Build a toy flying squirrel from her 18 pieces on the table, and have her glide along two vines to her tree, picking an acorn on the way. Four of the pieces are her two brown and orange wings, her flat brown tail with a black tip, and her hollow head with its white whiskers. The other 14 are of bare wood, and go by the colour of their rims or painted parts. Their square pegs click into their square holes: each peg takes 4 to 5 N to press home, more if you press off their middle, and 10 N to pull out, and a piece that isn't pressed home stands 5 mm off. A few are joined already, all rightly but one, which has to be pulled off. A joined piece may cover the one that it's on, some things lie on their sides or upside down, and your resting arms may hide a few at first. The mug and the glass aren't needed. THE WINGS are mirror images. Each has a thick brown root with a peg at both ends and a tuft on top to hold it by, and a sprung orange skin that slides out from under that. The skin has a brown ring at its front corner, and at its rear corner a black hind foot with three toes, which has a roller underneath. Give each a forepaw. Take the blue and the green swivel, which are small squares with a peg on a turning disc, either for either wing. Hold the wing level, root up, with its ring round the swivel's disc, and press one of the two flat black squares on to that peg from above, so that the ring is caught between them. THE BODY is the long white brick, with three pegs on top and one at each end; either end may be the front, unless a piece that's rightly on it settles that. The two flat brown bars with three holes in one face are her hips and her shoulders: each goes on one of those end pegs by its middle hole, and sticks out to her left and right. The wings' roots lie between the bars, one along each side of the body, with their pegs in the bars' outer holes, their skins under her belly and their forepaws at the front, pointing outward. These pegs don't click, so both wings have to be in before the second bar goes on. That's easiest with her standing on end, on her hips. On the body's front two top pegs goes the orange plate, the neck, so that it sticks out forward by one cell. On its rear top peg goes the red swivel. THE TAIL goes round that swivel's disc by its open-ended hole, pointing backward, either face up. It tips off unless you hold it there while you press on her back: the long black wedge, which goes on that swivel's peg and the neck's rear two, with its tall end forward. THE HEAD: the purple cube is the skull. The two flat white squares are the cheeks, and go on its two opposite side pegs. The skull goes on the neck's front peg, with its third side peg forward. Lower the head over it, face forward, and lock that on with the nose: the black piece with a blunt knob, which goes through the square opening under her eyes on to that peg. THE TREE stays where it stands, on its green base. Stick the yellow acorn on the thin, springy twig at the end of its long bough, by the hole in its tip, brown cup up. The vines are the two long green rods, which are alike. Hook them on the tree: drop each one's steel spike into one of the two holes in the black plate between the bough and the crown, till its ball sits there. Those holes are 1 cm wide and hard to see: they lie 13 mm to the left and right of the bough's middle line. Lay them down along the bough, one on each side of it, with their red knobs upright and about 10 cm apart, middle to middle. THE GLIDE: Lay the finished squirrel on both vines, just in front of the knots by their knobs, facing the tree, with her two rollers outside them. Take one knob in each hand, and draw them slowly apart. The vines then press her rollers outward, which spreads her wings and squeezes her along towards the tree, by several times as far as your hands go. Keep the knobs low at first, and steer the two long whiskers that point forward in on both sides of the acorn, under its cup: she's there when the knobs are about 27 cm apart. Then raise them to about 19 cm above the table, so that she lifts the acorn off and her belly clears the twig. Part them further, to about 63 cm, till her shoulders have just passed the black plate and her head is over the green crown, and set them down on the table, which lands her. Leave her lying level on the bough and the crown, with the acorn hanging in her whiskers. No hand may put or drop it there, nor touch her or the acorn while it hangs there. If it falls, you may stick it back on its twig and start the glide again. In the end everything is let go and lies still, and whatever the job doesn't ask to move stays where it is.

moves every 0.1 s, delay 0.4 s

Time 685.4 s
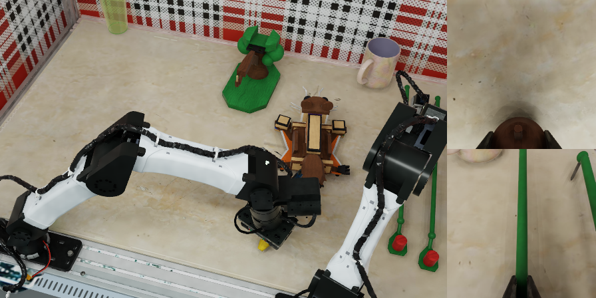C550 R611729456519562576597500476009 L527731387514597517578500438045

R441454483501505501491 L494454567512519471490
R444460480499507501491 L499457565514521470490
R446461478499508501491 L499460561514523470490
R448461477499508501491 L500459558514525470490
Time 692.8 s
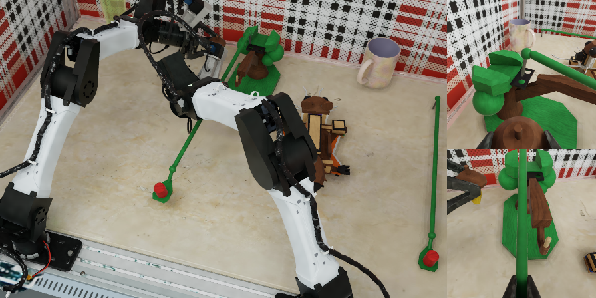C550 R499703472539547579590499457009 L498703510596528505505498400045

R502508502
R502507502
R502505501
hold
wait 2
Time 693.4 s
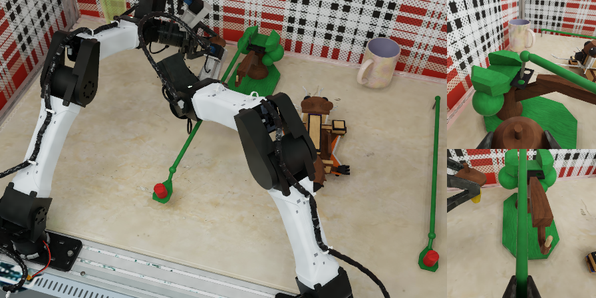C550 R499705473539547579590499456009 L498703510596528504505498400045

hold
hold
R500500500
R500502501
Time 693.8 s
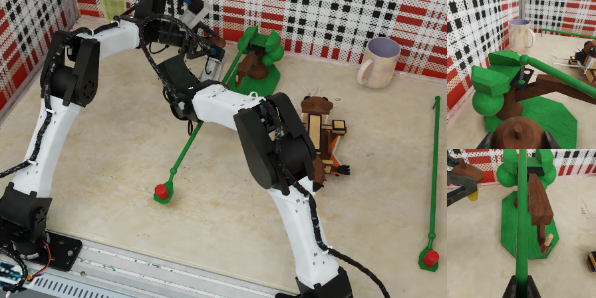C550 R500706473539547579590499456009 L498703510596528504505498400045

R500504501
R501507501
R501510501499500501491
R501510501
R500509501
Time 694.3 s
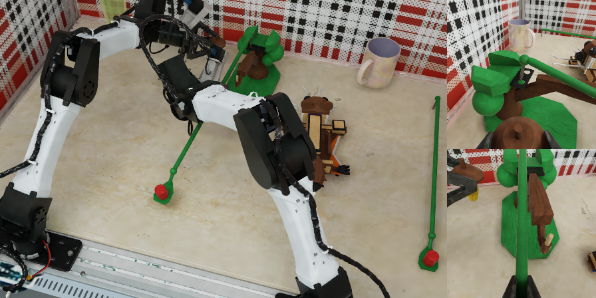C550 R500706473539547579590499456009 L498703510596528504505498400045

R499507501
R499507501
R500507501
R500506500
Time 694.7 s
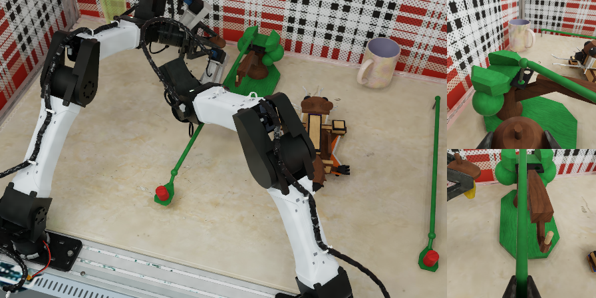C550 R500708473539547579590499456009 L498703510596528504505498400045

R500505500
R499504500
R499504500
R499504500
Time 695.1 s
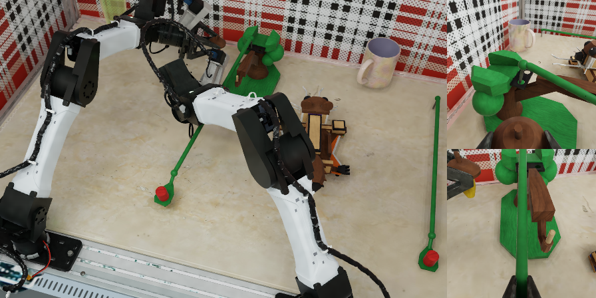C550 R500708473539547579590499456009 L498703510596528504505498400045

R499504500
R499504500
R499504500
R499503500
R499503500
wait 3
R499503500
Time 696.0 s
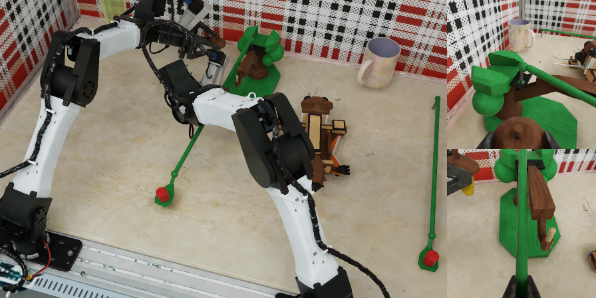C550 R500709473539547579590499456009 L498703510596528504505498400045

R499505501
R500508501
R499510502
R499510502
R499509502
R499508502
R499506502
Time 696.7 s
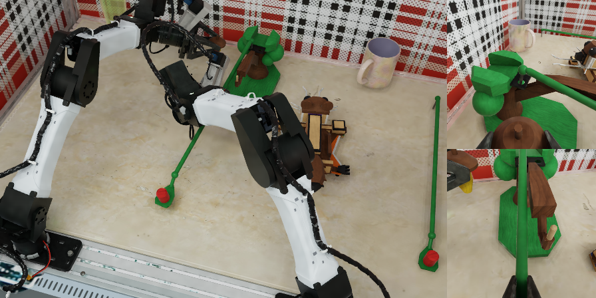C550 R501711473539547579590499456009 L498703510596528504505498400045

R499505502
R499505502
R499504501
R499504501
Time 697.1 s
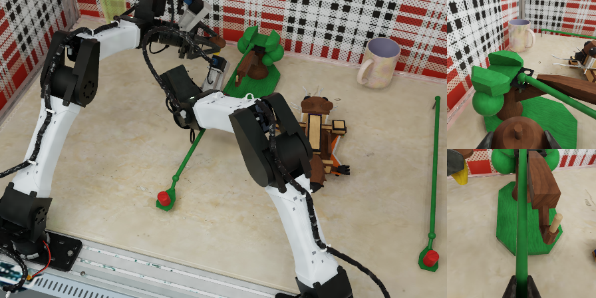C550 R501714473540548578590498456009 L498703510596528504505498400045

R499503500
R500503500
R500503500
R500503499
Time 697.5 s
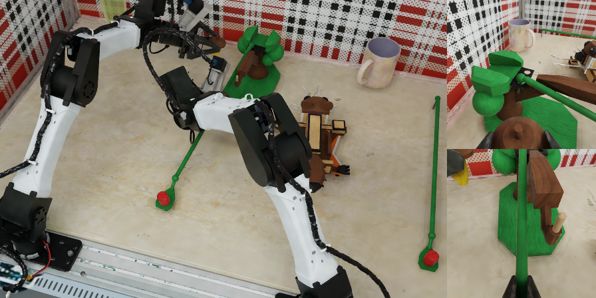C550 R501714474539547579590500456009 L498703510596528504505498400045

R500503499
R500503500
R500503499
R500503499
R500503499
R500503499
R500503499
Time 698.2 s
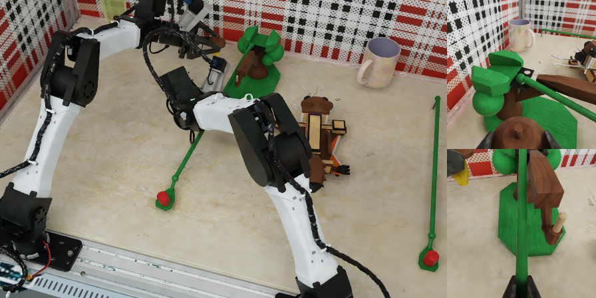C550 R501715474539547579590500456009 L498703510596528504505498400045

R500503499
R500503499
R500503499
R500502499
R500503499
R500503499
R500502499
R500502499
R500502499
R500502499
R500502499
R500502499
R500502499498500500523
R500502499498500500523
R500501500499500499518
R499498501
R498495502
R498494502
R496491499
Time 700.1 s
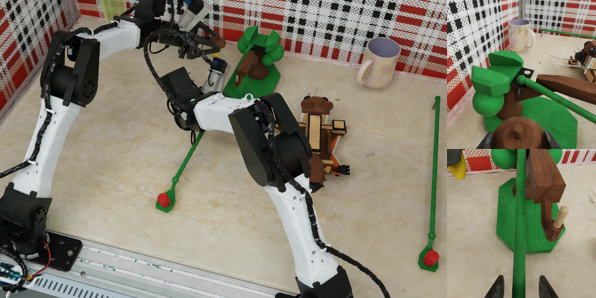C550 R501716474539549578590499456031 L498703510596528504505498400045

R495487495
R491478487
R489468479503501501500
R498458474504501501500
R508446472505500502500
